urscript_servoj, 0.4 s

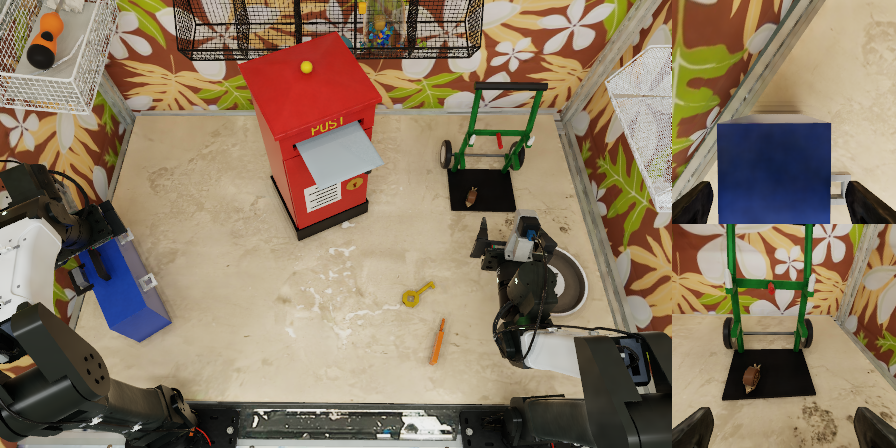R joints 4 85 11 66 13 -2, 360 -315 123, 98 -15 -15, -14 -99 8, 92. L joints 30 93 72 -44 -1 -4, 335 498 128, 34 22 -91, 56 -83 0, 92. Camera -5 10 855, 45 2 -89, 1 -100 -2
servoj([0.0684, 1.4820, 0.1888, 1.1501, 0.2194, -0.0369]) # right
rq_move(0) # right
servoj([0.5255, 1.6278, 1.2628, -0.7749, -0.0222, -0.0693]) # left
rq_move(0) # left

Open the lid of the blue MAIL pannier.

servoj([0.5313, 1.6523, 1.2230, -0.7134, -0.0261, -0.0713]) # left
